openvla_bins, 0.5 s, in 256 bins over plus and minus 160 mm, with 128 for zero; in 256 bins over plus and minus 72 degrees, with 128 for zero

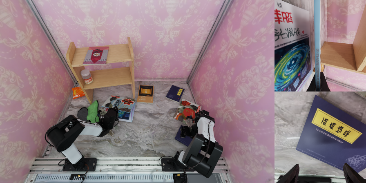R 339 308 811, -10 64 76, 99 15 1, 73. L -166 126 927, 9 -51 86, 5 -86 -51, 7. Camera 885, 0 -64 -77

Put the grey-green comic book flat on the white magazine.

168 134 119 126 188 179 202 132 151 151 122 127 134 0
